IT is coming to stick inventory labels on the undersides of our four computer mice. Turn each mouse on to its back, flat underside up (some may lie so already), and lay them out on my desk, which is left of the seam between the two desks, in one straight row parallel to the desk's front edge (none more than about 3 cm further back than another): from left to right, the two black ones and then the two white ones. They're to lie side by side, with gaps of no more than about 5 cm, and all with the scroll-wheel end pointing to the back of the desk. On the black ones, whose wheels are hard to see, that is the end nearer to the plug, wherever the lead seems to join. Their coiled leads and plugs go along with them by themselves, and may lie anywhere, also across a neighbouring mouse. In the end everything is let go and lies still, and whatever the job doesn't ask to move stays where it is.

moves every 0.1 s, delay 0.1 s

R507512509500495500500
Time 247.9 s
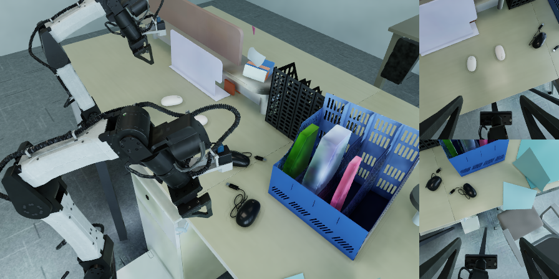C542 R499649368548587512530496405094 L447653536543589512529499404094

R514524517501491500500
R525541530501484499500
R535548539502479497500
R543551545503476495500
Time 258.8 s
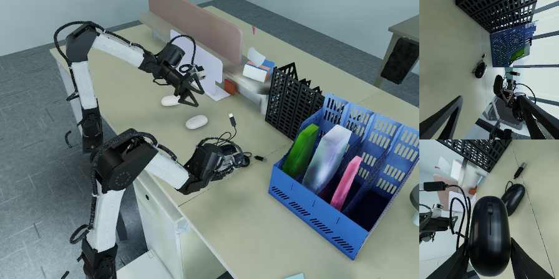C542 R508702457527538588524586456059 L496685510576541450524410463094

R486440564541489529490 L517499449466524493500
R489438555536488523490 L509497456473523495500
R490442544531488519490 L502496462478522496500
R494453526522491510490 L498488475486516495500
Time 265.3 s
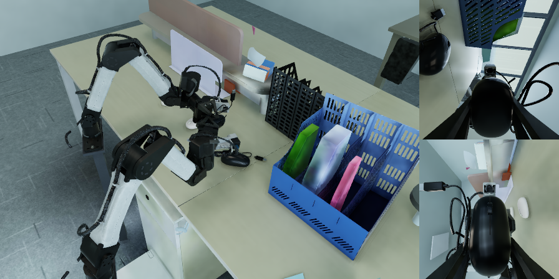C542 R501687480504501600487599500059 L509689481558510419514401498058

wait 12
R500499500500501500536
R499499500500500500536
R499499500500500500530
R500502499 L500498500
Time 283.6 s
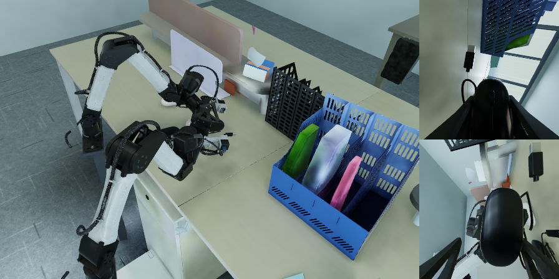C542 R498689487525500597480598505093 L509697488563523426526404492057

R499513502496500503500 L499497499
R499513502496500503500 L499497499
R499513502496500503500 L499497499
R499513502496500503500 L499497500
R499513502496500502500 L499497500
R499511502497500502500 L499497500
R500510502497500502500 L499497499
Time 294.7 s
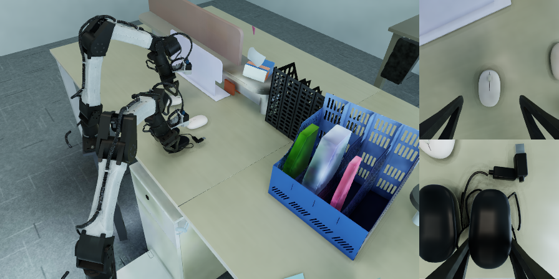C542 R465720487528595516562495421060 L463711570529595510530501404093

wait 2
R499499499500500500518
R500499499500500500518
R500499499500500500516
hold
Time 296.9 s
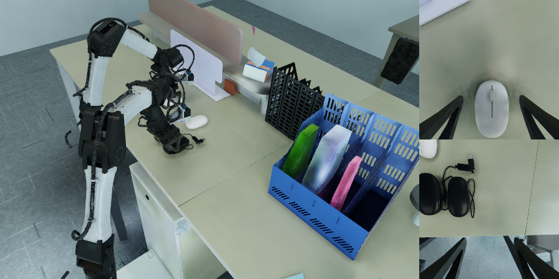C542 R469697464528595511561491421076 L464725571529595510528501404093

R497491506504499500500 L497507498
R497491506504499500500 L497507498
R497491506504499500500 L497507498
R497491506504499500500 L497507498
R497491506504499500500 L498506498
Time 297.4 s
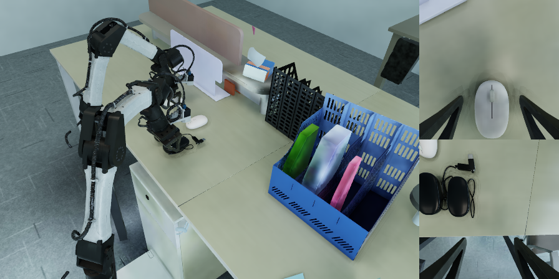C542 R469697464528595511561491421076 L464726571528595510528501404093

R497491506504499500500 L499503499
R497492506504499500500
R497492506504499500500
R497492505504499500500
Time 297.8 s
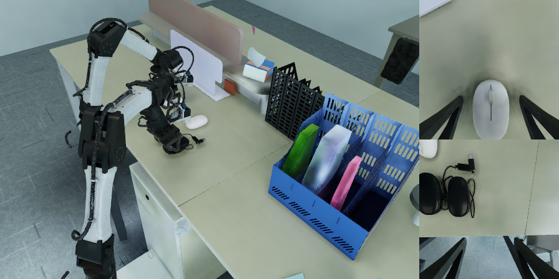C542 R469697464528595511561491421076 L464727570529595510528501404093

R497492505504499500500
R498493505504499500500
R498494505504499501500
R498495505503499501500
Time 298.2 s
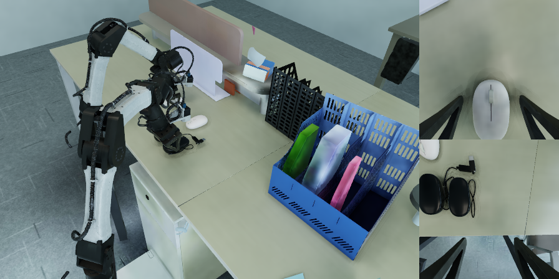C542 R469696464529595512561491421076 L464727570529595510528501404093

R497496505503499501500
R497496505503499501500
R497496505503499501500
R497496506503500501517 L501500500500500500460
R497496505503500501517 L500500500500500500460
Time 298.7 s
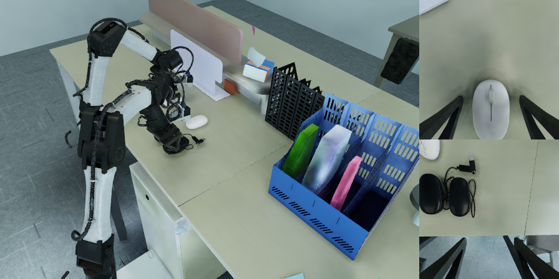C542 R469696464529595512561491421080 L464727570529595509528501404084

R497496505503500501510 L500500500500500500460
R497496506503500501500 L500500500500500500460
R497496505503500501500 L500500500500500500460
R497496505503500501500 L500500500500500500460
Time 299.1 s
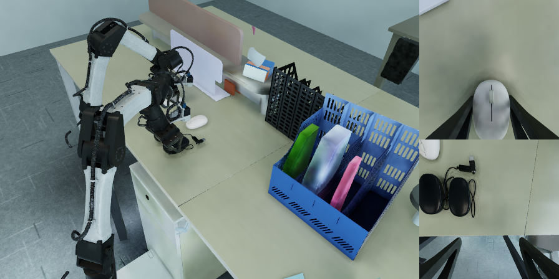C542 R469696464529595512561491421093 L464727570529595509528501404055

R501497515510504503500 L499484498499499499490
R505499523517508506500 L498468496499498498490
R512500536528513511500 L507453483495492488490
R518501544535518515500 L518438472491485478490
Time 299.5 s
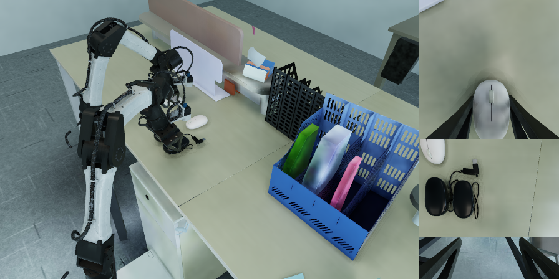C542 R469697467527595517559497420093 L463726570529595508529499404055

R523496553542520517500 L530437462486481469490
R524491559546520518500 L538445456481479466490
R524484562548517520500 L546455452475482465490
R525477563550515520500 L550458452472484464490
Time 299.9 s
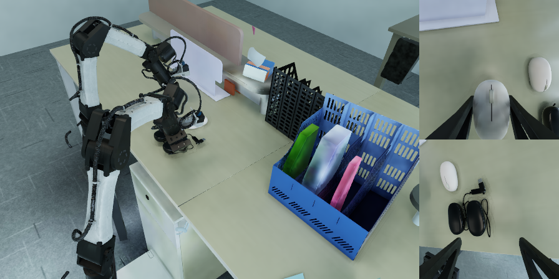C542 R477701476518590540540530414093 L468713559550587504543479412055

R527470561552512521500 L553454454468486464490
R528470558552508521500 L554449455467489464490
R528469554552503522500 L556444454464494466490
R528470550551500522500 L555441452463498467490
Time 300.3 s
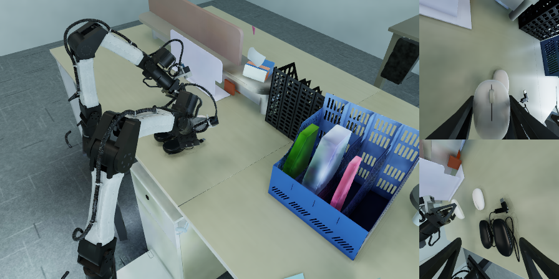C542 R486696488512568572517570431093 L479708545571570489545443431055

R526475541549494521500 L555440450461504470490
R522475533548489520500 L552444448459508474490
R519472524546483516500 L548451448459514481490
R516468516545479513500 L545452448460517485490
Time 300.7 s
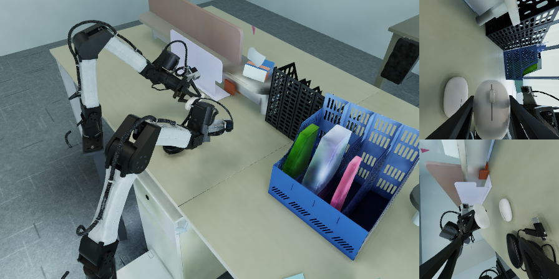C542 R497693498502535594498594465093 L493698531584543467528413459055

R510465509539478507500 L539450456468517487490
R505460504535478502500 L535447463475516487490
R496463500525482498500 L523453476485512489490
R492471499517487496500 L515463485492508491490
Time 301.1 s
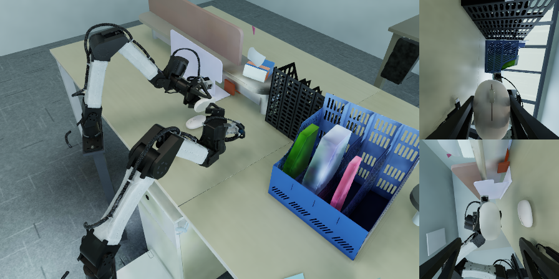C542 R504690500487504599487599495093 L503693520581523446519403488055

R490483498510491496500 L509472491496505493490
R493492499507494497500 L508477493499503493490
R495495499506495497500 L508480494500502493490
R497497500505496497500 L508481495501502493490
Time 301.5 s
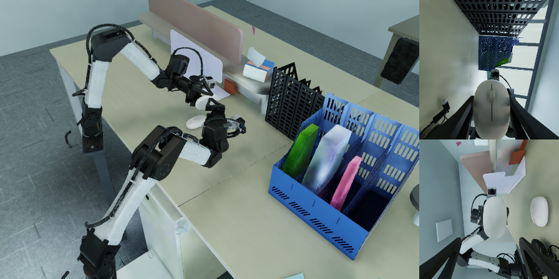C542 R503685500481496598488599502093 L504689518580518442517402493055

R497498500505496497500 L508482495501502494490
R498499500504497497500 L508483495501502494490
R498499500504497497500 L508484495501502495490
R498499500504497497500 L508484495501502495490
R498499500504497497500 L508484495501502495490
R498499500504497497500 L508484495501502495490
R498499500504497497500 L508484495501502495490
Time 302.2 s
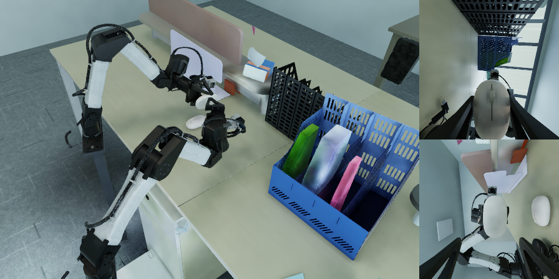C542 R503685500480495598488599502093 L505688518580517442516402493055

R498499500504497497500 L507486495501502495490
R499500500504497498500 L504490496501501496490
R499502500503498499500 L502495498
R500502500 L501497500
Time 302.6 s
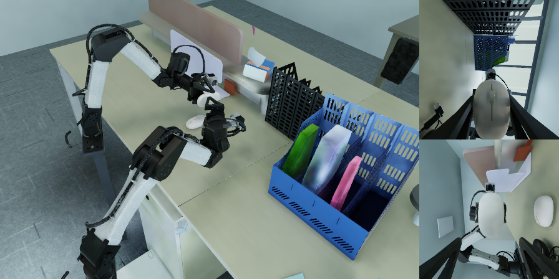C542 R502684500478493597490599505093 L506685517579515441512401492055

L501498500
L501498500
L501498500
L501498500
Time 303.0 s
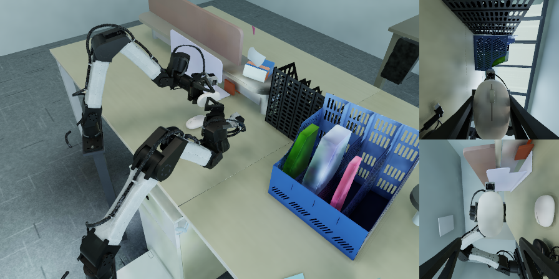C542 R502684500477492597490599506093 L506685517579514441512401492055

R502502499 L501498500
R501502499
hold
hold
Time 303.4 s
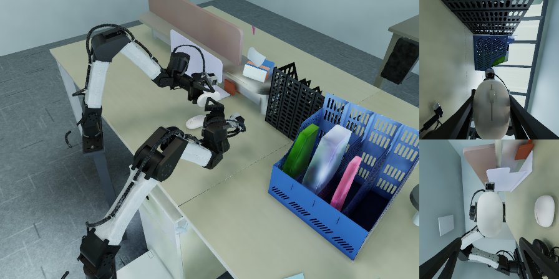C542 R502684500477492597490599506093 L506685517579514441512401492055

hold
hold
hold
R498500513
R495499526
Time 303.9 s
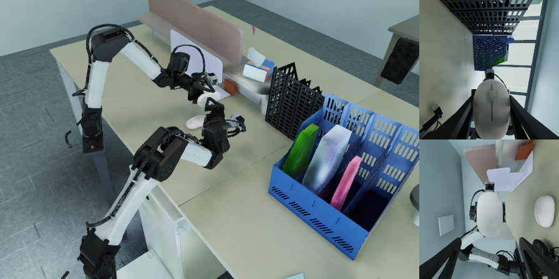C542 R502684500477491597490599507093 L506685517579514441511401492055

R493499533
R491503533497501502500
R490507528495501503500
R493510523495502504500
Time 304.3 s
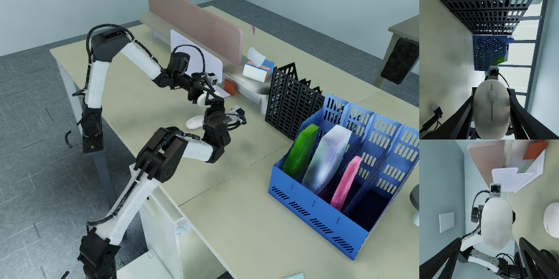C542 R501681507475488596493599510093 L506685517579514441511401492055

R498511515495503503500
R500511511495503503500
R501510508495503503500
R501509507496503502500
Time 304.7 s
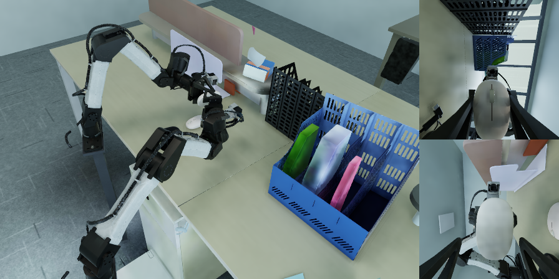C542 R500682510475489596491599509093 L507684517579514441511401492055

R500508507497503501500
R500508507497503501500
R500508507497503501500
R500508506497503501500
R500507506497503501500
R499507506497502501500
R499507506497502501500
R499507506497502501500
R499507507497502501500
R499507507497502501500
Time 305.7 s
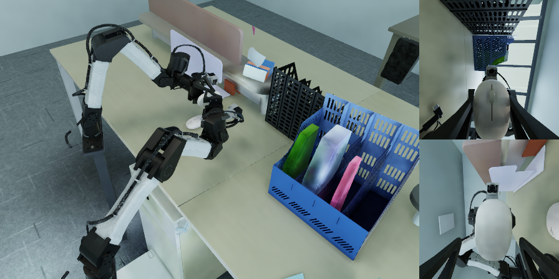C542 R500682510476490596491599508093 L507684517579514441511401492055

R500506506497502501500
R499506505497502501500
R499505505498502501500
R498504505
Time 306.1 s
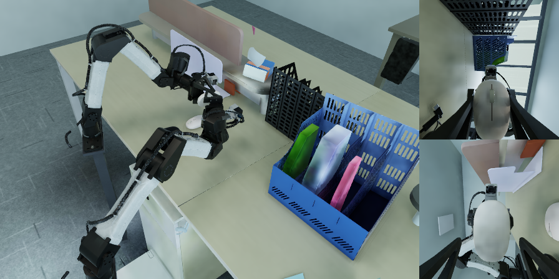C542 R501683511476490597491599508093 L507684517580514441511401492055

R498504505
R498504504
R498504504
R497504504
R498504504
R498504504
R498504504
R498504504
R498505504
R497505504
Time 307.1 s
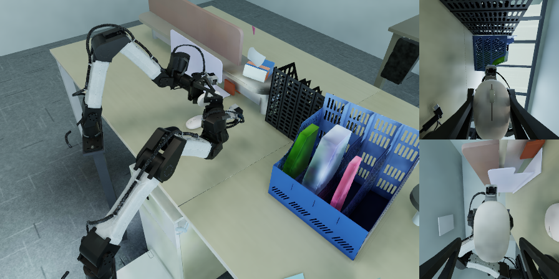C542 R501683511477490597491599508093 L507684517580514441511401492055

R497504503
R498504502
R499504502
R499504502
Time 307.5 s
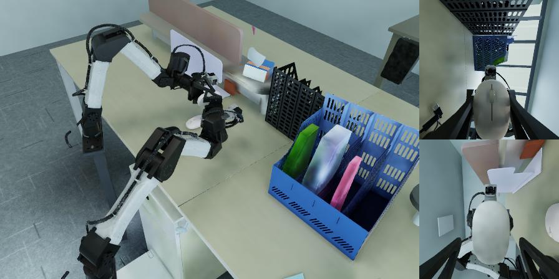C542 R501683511477491597491599507093 L507684517580514441511401492055

R499503502498500501460
R499503501498500501460
R499503501499500501460
R499502501499500500460
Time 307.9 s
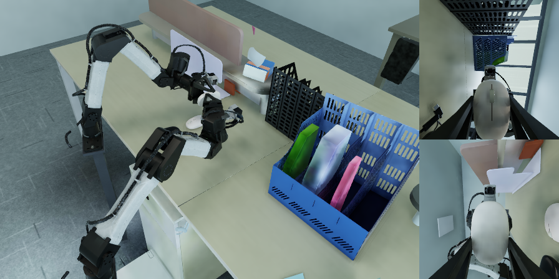C542 R501683511477491597490599507055 L507685517580514441511401492055

R499502501499500500460
R499502501499500500460
R499502501499500500460
R499502501
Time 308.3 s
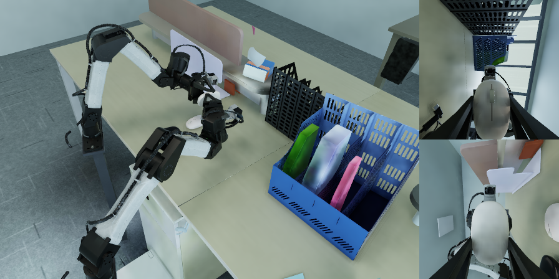C542 R501683511477491597490599507055 L507685517580514441511401492055

R499502501
R499502501
R499502501
R499502501
R499502501
R499502501
R499502501
R499502501
R499502501
R499502501
R499502501
R499502501
R499502501 L500500500500500500539
L500500500500500500539
L500500500500500500532
R502493498503500500490
